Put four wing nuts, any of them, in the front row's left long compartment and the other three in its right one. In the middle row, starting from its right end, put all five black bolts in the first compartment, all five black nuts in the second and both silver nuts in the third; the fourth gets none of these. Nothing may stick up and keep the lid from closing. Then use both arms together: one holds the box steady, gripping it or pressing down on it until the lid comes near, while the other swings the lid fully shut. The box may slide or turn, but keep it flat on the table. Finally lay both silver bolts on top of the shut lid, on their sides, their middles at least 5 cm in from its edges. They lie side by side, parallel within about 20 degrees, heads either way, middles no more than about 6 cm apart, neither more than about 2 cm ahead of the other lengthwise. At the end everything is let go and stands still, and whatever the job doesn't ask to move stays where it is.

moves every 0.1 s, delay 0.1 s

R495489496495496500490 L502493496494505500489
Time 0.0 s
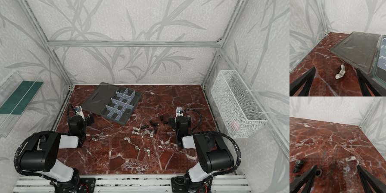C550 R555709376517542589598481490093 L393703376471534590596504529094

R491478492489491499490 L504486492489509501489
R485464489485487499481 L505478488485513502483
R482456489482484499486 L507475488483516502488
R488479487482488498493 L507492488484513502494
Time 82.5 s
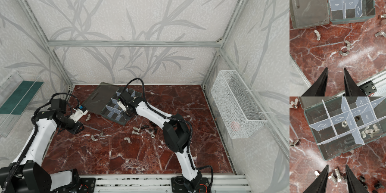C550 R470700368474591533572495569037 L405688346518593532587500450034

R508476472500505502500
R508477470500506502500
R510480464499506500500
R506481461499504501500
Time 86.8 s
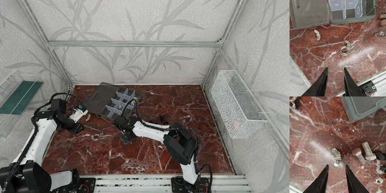C550 R472714339483596522577499564037 L405688346518593532587500450034

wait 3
R499503502501497500500
R499508504501495500500
R499513505501494500500
R500518504500494499500
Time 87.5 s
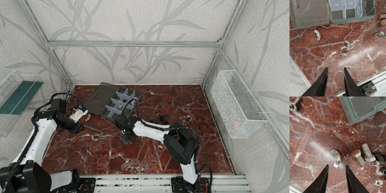C550 R472714340481595523576500565037 L405688346518593532587500450034

R501517501500495498500
R500516500500496498500
R499514500500496499500
R498515501500497499500
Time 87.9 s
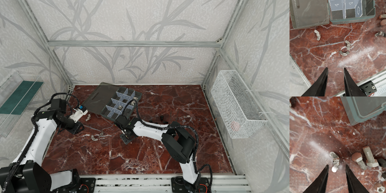C550 R471717341480595523574499567037 L405688346518593532587500450034

R500513500
R501514500
R501513499
R501515500
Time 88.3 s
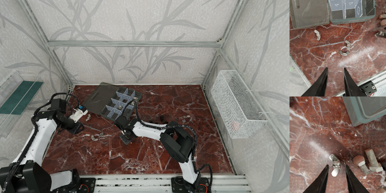C550 R471719341480595523574499568037 L405688346518593532587500450034

R501514499
R501511499
R502508499
R502507498
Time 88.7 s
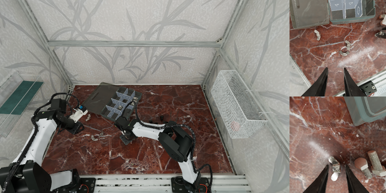C550 R471721342480595523574499568037 L405688346518593532587500450034

R502507498
R502507498
R503507498
R503507498499498498500
R503507498499498498500
R503507498499498498500
R503507497499498498500
R503507497499498498500
